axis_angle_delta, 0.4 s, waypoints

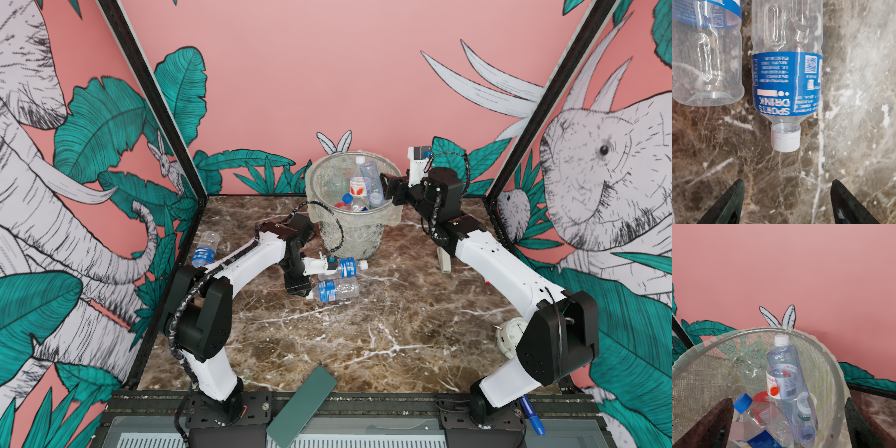R 485 -105 356, 91 37 -17, 35 -92 -17, 75. L 300 144 101, 4 -17 -99, -98 -21 0, 57. Camera -118 50 884, 64 0 -77, 1 -100 1

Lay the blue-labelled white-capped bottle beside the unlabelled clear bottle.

right position: -6.6 -5.6 -3.4; rotation: 0.35 0.87 -0.34 24.6; gripper: 7.6
left gripper: 5.7
